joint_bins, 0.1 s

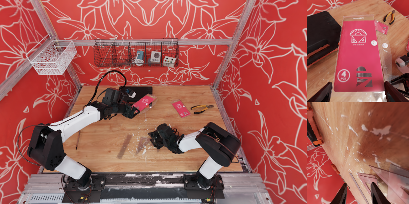R joints 47 90 26 26 -3 104, 244 -34 36, 50 61 -61, -59 -27 -76, 38. L joints -28 86 64 -22 16 3, 349 68 181, 50 -57 -66, -65 -74 15, 80. Camera -197 -51 848, 67 0 -74, -1 -100 0

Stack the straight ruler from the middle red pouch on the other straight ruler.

128 112 124 116 128 128 108 128 128 128 128 128 128 107
